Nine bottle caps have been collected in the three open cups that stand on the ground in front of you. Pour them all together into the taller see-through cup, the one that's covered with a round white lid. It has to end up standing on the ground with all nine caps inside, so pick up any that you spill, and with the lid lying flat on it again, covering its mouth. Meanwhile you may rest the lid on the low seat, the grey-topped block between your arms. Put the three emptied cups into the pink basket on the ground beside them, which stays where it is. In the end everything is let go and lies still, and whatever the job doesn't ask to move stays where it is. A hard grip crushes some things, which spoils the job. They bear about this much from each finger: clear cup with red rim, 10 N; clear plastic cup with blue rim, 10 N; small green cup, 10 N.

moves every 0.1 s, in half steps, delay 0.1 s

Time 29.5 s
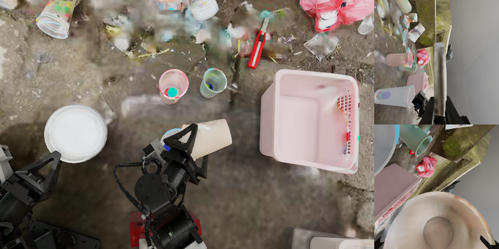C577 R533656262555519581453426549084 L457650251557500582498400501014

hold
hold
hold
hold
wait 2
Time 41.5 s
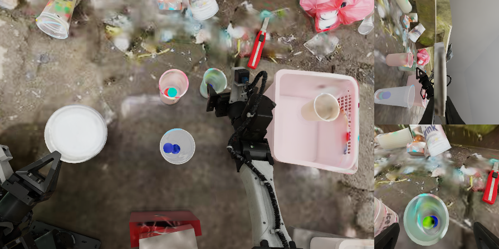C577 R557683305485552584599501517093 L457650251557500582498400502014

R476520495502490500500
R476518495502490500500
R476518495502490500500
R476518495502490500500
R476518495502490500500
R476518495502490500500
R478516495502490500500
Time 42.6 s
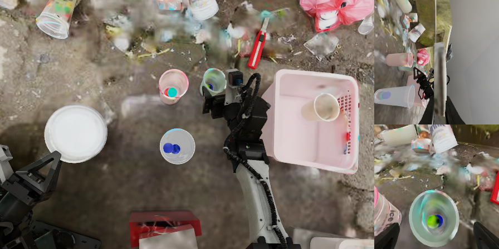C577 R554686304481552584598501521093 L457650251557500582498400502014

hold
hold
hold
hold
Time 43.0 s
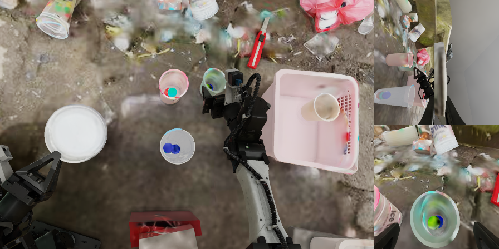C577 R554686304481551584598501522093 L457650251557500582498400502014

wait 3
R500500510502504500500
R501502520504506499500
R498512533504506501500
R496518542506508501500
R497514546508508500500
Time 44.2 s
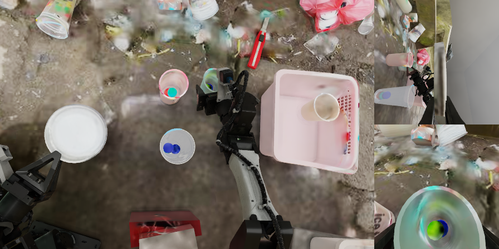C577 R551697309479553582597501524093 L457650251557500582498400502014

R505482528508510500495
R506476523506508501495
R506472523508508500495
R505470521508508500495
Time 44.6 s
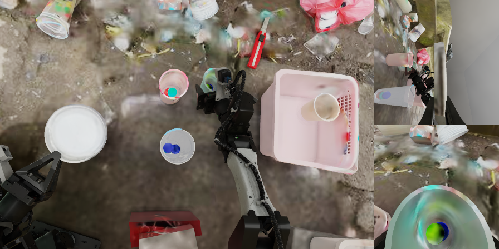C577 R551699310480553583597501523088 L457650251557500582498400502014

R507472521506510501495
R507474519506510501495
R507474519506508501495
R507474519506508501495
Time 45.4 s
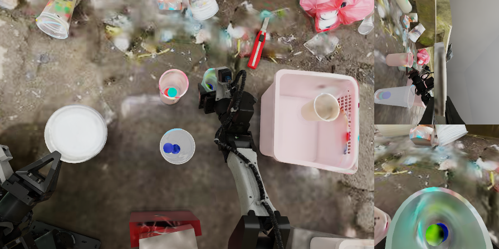C577 R551699310480552583597501523074 L457650251557500582498400502014

R507474519506510501495
R507474519506508501495
R507474519504508501495
R504478516504508501495
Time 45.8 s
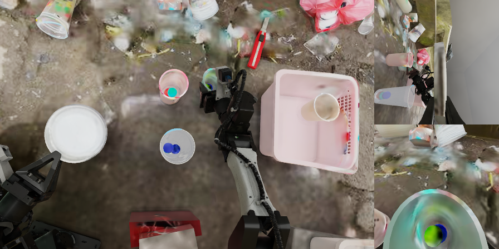C577 R551698311480551583597500523068 L457650251557500582498400502014

R505484511502506501495
R504488509502506501495
R504480501496506501509
R504474491488506501500
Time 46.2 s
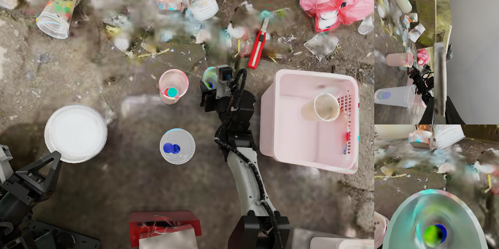C577 R551697312481551584598500522067 L457650251557500582498400502014

R511426487492506492500
R518378481497508480500
R523356459502510467500
R520362462507506469500
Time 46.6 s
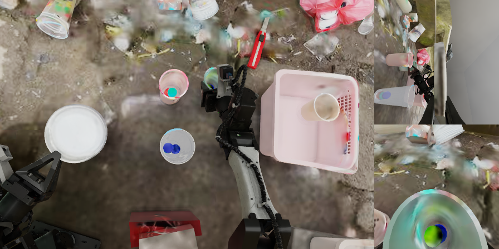C577 R553695310484556581598498521067 L457650251557500582498400502014

R520370446507508461500
R520402429500510457500
R521428410492514449500
R510426405489516445500
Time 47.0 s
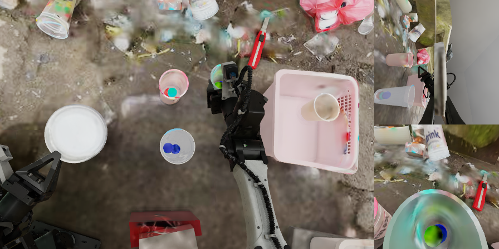C577 R554677305495553585597481518067 L457650251557500582498400502014

R502416407492518442500
R491410405496520441500
R489412402498522441500
R494424399498522443500
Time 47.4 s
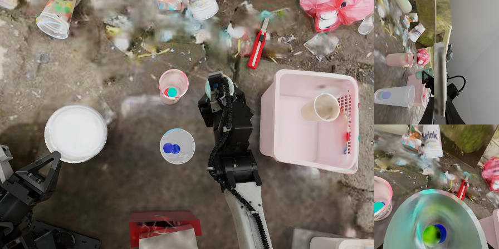C577 R549667294511552585590458514067 L457650251557500582498400502014

R502432397497522445500
R515446410497522455500
R519450409497522455500
R519454401497520455500
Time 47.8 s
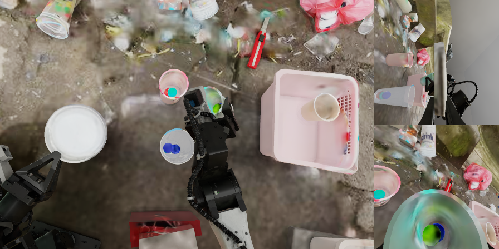C577 R543659283526547585579439510067 L457650251557500582498400502014

R516458404496518458500
R509450403498518459500
R506446408501518461500
R509454411501518463500
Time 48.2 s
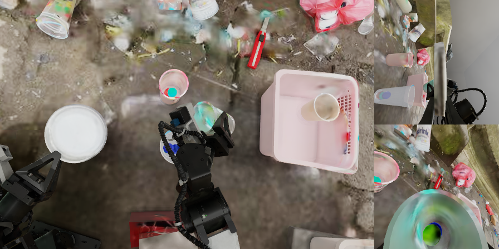C577 R539655273536541584567426507067 L457650251557500582498400502014

R503470429503514470500
R502486448505512476500
R499492463506510484500
R502486473508508490500
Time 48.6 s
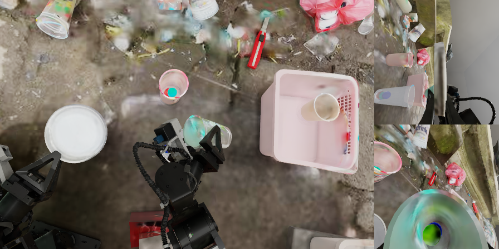C577 R535654265542536583557418507067 L457650251557500582498400502014

R508482482509508494500
R515488486507508494500
R515494486504508493500
R515500486501508494500
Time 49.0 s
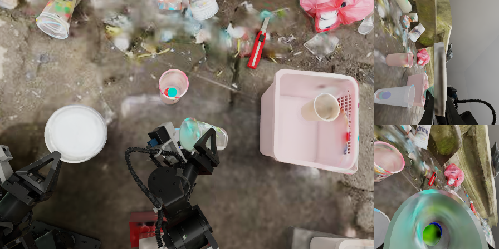C577 R533655264542534584556417506067 L457650251557500582498400502014

R514502488501508494500
R512506491501508494500
R512508491499508494500
R512506491498508492500
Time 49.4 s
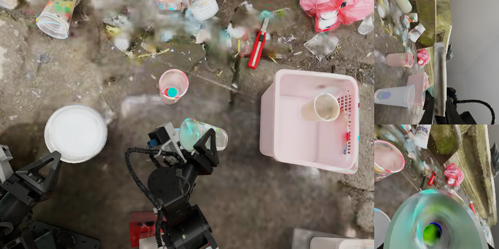C577 R533656264543534584555417505067 L457650251557500582498400502014

R512504489499506494500
R514500488501508494500
R514500488501506494500
R514498488501506494500
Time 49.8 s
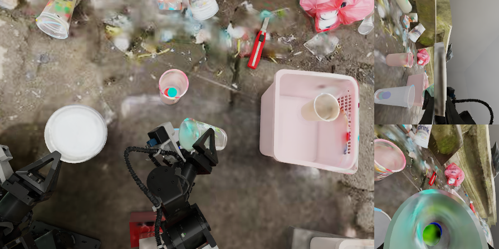C577 R533657265543534584555417506067 L457650251557500582498400502014

R514498488501506494500
R512496489501508494500
R514496488501508494500
R514496488499508494500
R514498488499508496500
R514496488499506496500
R514496488499506494500
R514498488499508494500
R514498488488500474500
R514498488478492454500
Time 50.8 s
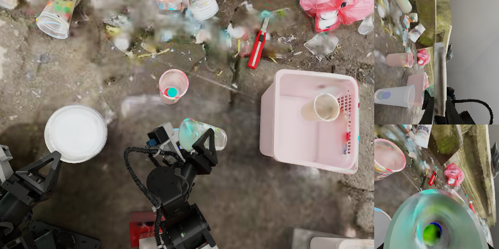C577 R533657265543534584554416506067 L457650251557500582498400502014

R514496488468484436500
R514498488464480426500
R514498488461480423500
R514498488460478421500
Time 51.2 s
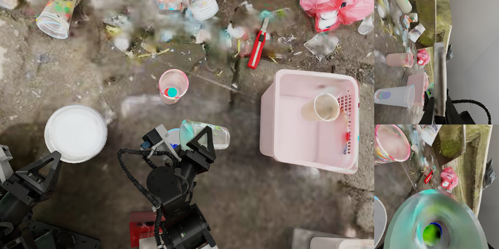C577 R533657264543533584530407522067 L457650251557500582498400502014

R514498488461480425500
R514496488465482430500
R514498488467484434500
R514496488468484436500
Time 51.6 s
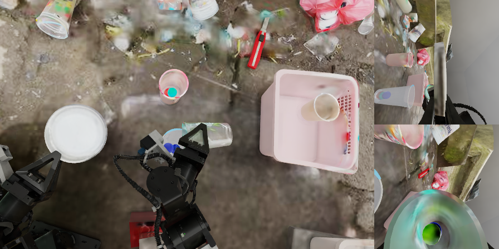C577 R533657264543533584496408539067 L457650251557500582498400502014

R514496488468484436500
R514496488468484438500
R514498488468486438500
R514498488468486438500
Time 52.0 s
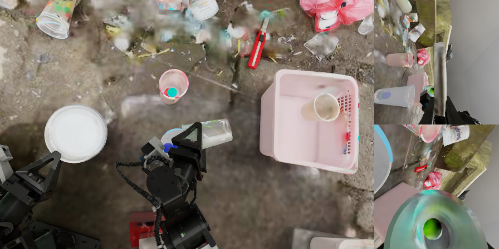C577 R533657264543533584467419549067 L457650251557500582498400502014

R514496488477490454500
R514496488484496469500
R514498488491502480500
R514498488495504487500
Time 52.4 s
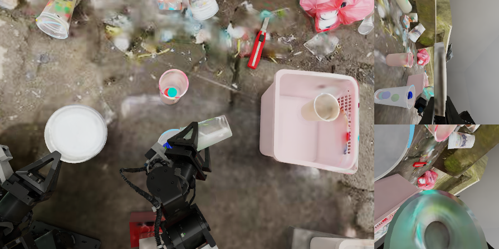C577 R533657264543533584449432553067 L457650251557500582498400502014

R514496488496504491500
R514496488498506490500
R514496488498506492500
R514496488498506492500
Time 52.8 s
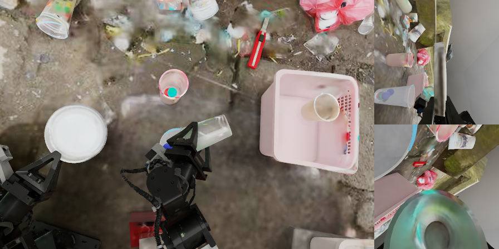C577 R533657264543533584448434553067 L457650251557500582498400502014

R514498488498506492500
R514496488499506494500
R514496488499506494500
R514496488499506494500
R514498488499506494500
R514498488499506494500
R514496488499506494500
R514496488514518523500
R514498488532530554500
R514498488545540582500
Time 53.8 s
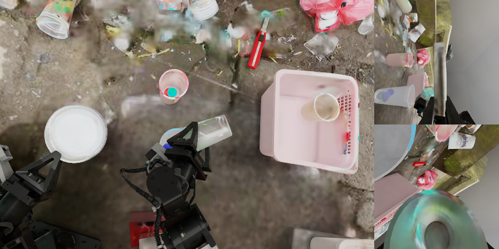C577 R533657264543533584451430553067 L457650251557500582498400502014

R514498488554546596500
R514496488558548603500
R514498488559550607500
R514498488560550611500
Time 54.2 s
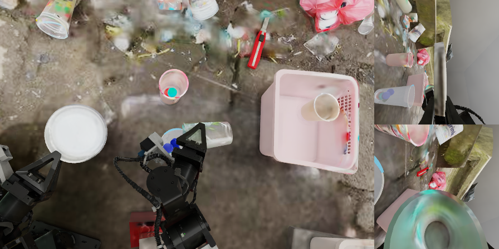C577 R533657264543533584496408539067 L457650251557500582498400502014

R514496488562552612500
R522474490544538588500
R529452493528524563500
R556442501513512546500
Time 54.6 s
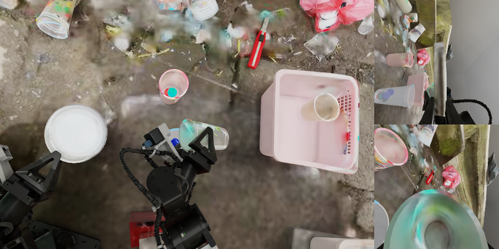C577 R533657265543534584545412513067 L457650251557500582498400502014

R578434508508506541500
R581440505507502535500
R580448499504498532500
R573456497501494531500
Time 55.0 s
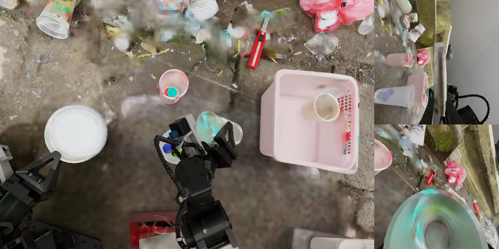C577 R544652268540538583561421507067 L457650251557500582498400502014

R580460499499494531500
R586462500500496533500
R584464500500496533500
R578468500500494533500
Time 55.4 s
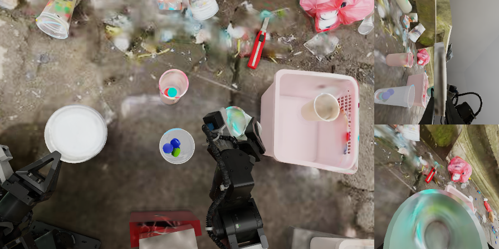C577 R558651271535544582570429508067 L457650251557500582498400502014

R548474495500494525500
R545484499498494525500
R552496504494494528500
R568500510493496531500
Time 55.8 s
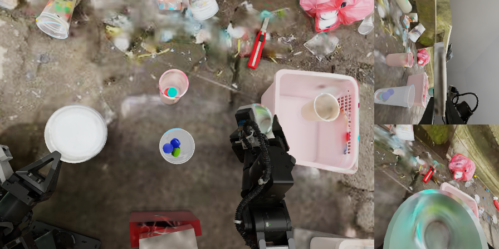C577 R569649273529548583577437509067 L457650251557500582498400502014

R563504503494498524500
R555504499494496526500
R555498497497494530500
R568488502500494533500
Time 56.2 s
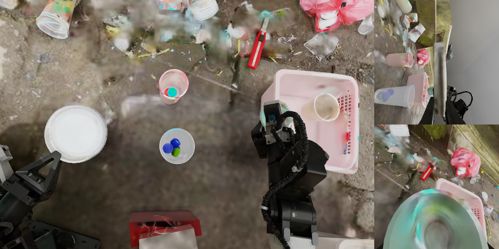C577 R581650275524552582584446510067 L457650251557500582498400502014

R557486497500498527500
R549496496499496529500
R549506498500494533500
R563508503501494537500
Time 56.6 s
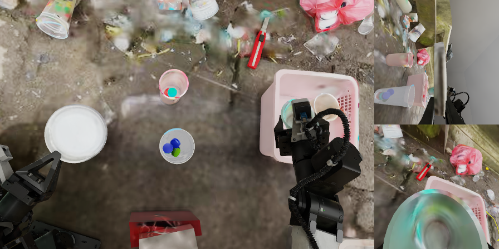C577 R593650277518553583589455509068 L457650251557500582498400502014

R554508495499496531500
R545518497498496533500
R535526502499492537500
R543532508500492541500
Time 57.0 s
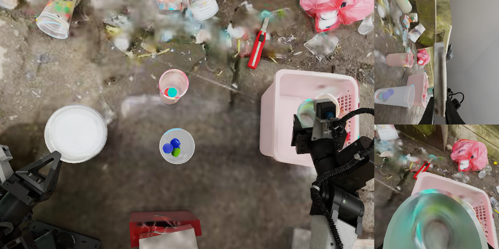C577 R604654278511555583594467509068 L457650251557500582498400502014

R549548509500496541500
R548554511500496541500
R535550516504494540500
R531544525508494531500
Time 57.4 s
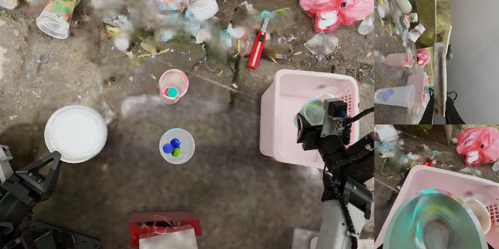C577 R613665281501557582598483511068 L457650251557500582498400502014

R532540529510498524500
R535536535512500518500
R522538538512500514500
R508544535509498510500
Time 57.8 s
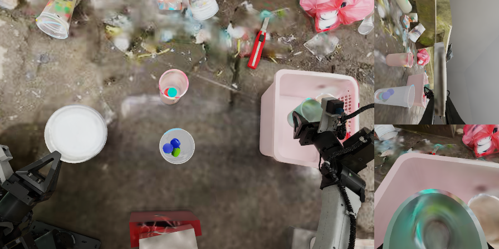C577 R617678285493557582599495511068 L457650251557500582498400502014

R502524526506498509500
R496516519506498507500
R492512518503498505500
R490510517503498505500
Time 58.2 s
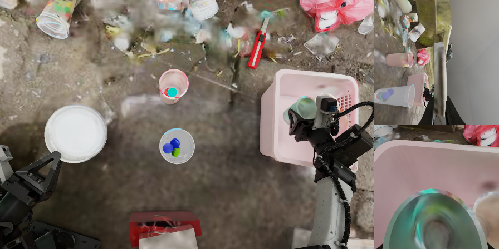C577 R619685288493556582599497511068 L457650251557500582498400502014

R485514514501498506500
R486508510500498508500
R489502505499498506500
R492500502499500506514
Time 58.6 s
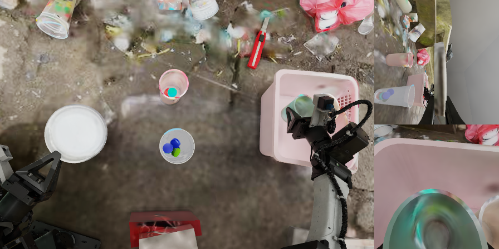C577 R618687290492556583599497512068 L457650251557500582498400502014

R492500502499500506514
R492500502499500506509
R492500502499500506500
R492500502499500506500
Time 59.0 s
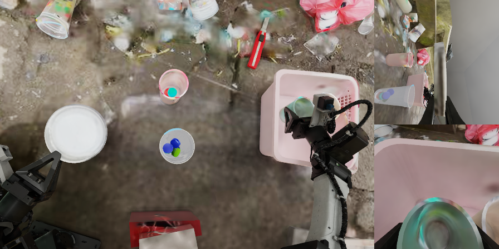C577 R618687290492556583599497512081 L457650251557500582498400502014

R494500501
R492494492499498506500
R491488482498496507500
R493470463496496507500
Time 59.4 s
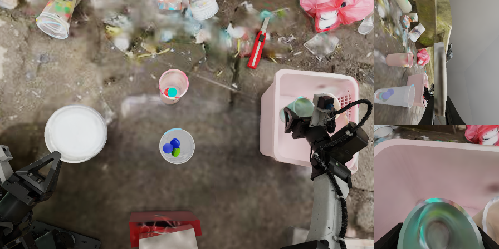C577 R618687290492556583599498511081 L457650251557500582498400502014

R495454444494496508500
R482414432496486509500
R476372426500476508500
R459362458508462506500
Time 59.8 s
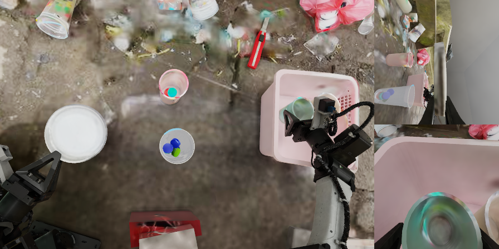C577 R617685286487557581599502514081 L457650251557500582498400502014

R441368496512452505500
R414404511509452504513
R397458508502454508513
R380510504490456511508
